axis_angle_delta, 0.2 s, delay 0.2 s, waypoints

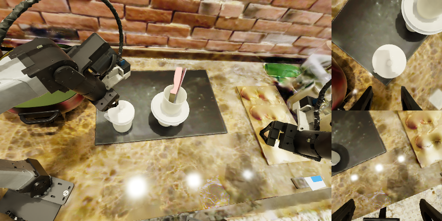R 281 -348 306, 47 2 -88, 1 -100 -2, 93. L 274 162 237, 37 -19 -91, -45 -89 0, 43. Camera 2 -4 710, 53 -2 -85, 25 -95 18

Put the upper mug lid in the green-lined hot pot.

left position: 0.4 -0.7 -1.2; rotation: 0.21 0.27 -0.94 2.1; gripper: 4.2
